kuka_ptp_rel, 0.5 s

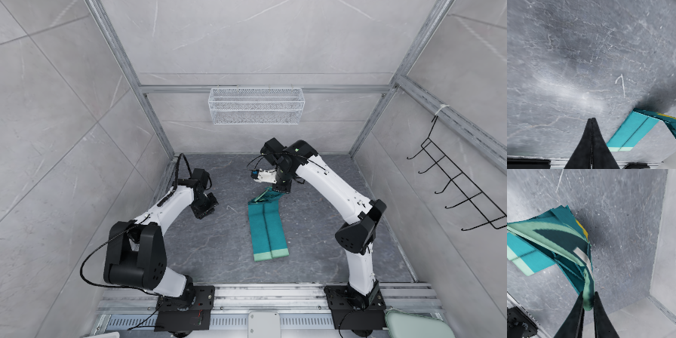R joints 41 121 132 -89 10 -38, 345 -42 222, 26 1 -97, 94 -21 25, 11. L joints -8 91 63 -53 8 -41, 302 245 87, 13 -16 -98, 54 -81 21, 0. Camera -47 64 799, 64 0 -77, 0 -100 0

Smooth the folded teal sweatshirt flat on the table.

R: PTP_REL {A1 0.05, A2 -0.28, A3 -0.83, A4 0.43, A5 0.15, A6 0.15}
R: GRIP(0.0)
L: PTP_REL {A1 -5.87, A2 -5.32, A3 -12.11, A4 12.70, A5 8.68, A6 -2.66}
